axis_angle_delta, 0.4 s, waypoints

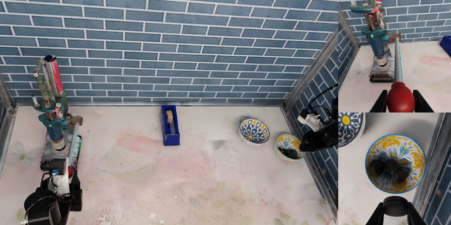R 457 -478 115, 18 8 -98, 21 -98 -4, 33. L 352 318 191, 94 -7 -33, -8 -100 -2, 38. Camera 3 194 888, 61 -19 -77, -12 -98 14

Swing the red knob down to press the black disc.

right position: 0.0 0.0 0.0; gripper: 2.0
left position: -0.2 0.0 -0.8; rotation: 0.01 1.00 0.00 1.6; gripper: 5.4
